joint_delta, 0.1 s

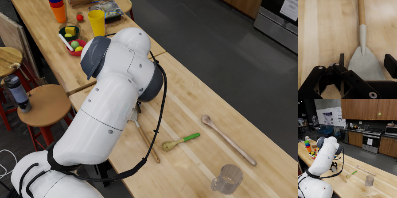R joints 10 54 39 -93 -48 86 -3, 428 252 14, -23 -69 -69, -95 32 -1, 70. Camera -12 -292 919, 46 47 -75, 71 -71 0

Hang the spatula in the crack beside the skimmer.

R500500500500500500500460
